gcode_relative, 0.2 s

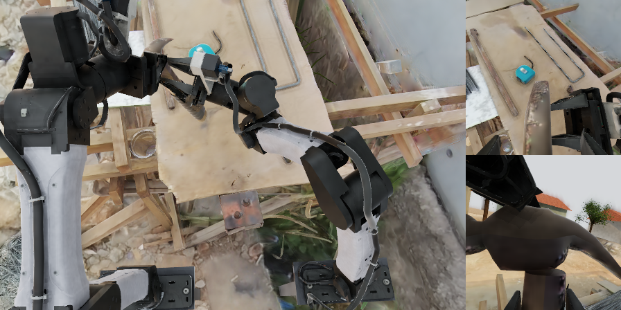R 391 146 327, 23 91 34, 93 -31 20, 34. L 365 164 401, 75 -36 -55, -38 -92 8, 63. Camera -22 23 872, 39 0 -92, -4 -100 -1

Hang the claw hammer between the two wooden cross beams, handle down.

T1 G91 G1 X0.0 Y0.0 Z0.0 A0.0 B0.0 C0.0 S0.0
T2 G91 G1 X4.4 Y-2.3 Z-3.1 A0.1 B0.1 C-0.1 S62.0
